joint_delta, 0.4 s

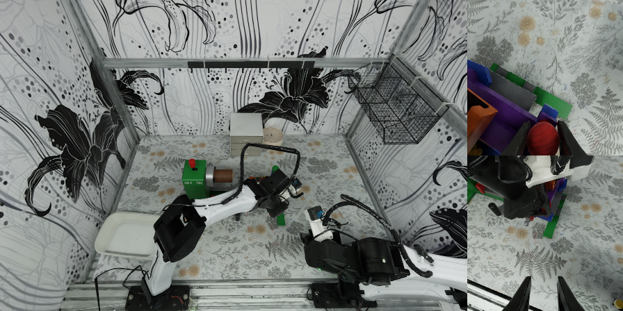R joints 81 43 48 -70 39 54, 129 -168 201, 68 23 -70, 31 -95 -1, 30. L joints -55 115 90 -33 4 6, 281 -117 110, 28 -46 -84, -89 -45 -4, 27. Camera -125 60 884, 64 -1 -77, -1 -100 0

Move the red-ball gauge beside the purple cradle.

R500500500500500500499 L499497505491499500515
